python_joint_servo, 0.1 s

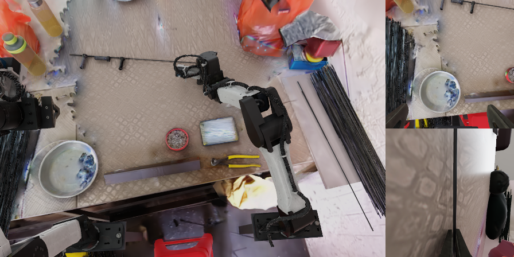R joints 22 146 100 15 8 -75, 619 -75 12, 84 19 -50, 52 -6 85, 4. L joints 13 76 98 -83 6 11, 277 347 310, 49 1 -87, 0 -100 0, 94. Camera -13 -10 851, 39 -2 -92, -6 -100 0
right.servo_j([0.391, 2.540, 1.746, 0.261, 0.148, -1.316])
right.gripper.move(0.004)
left.servo_j([0.220, 1.327, 1.712, -1.446, 0.101, 0.189])
left.gripper.move(0.094)

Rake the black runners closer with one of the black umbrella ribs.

right.servo_j([0.361, 2.448, 1.622, 0.296, -0.035, -1.443])
right.gripper.move(0.000)
